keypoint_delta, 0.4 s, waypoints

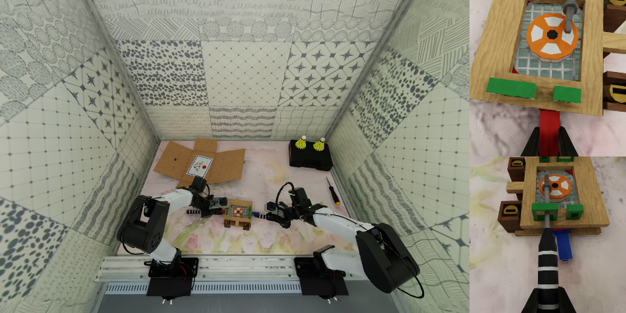R 166 810 290, -74 66 10, 13 0 99, 18. L -72 832 325, 66 75 -3, -3 -2 -100, 16. Camera 859, 0 77 63, 100 0 0

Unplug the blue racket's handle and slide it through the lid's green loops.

R485501503501500517497500485 L500500500500500512500500488
